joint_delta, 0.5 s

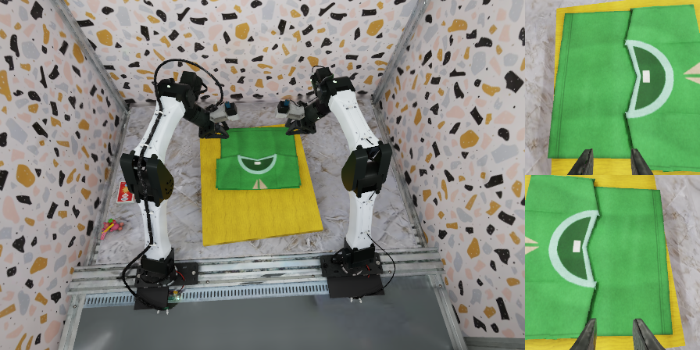R joints 10 123 125 -80 -38 -76, 423 -121 210, 7 63 -77, 100 -1 8, 29. L joints -14 124 128 -80 36 71, 421 96 210, 5 -62 -78, -100 -1 -5, 31. Camera -172 8 960, 49 -3 -87, -6 -100 1

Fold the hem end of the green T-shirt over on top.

R487626628528581572501 L506643663513411422501
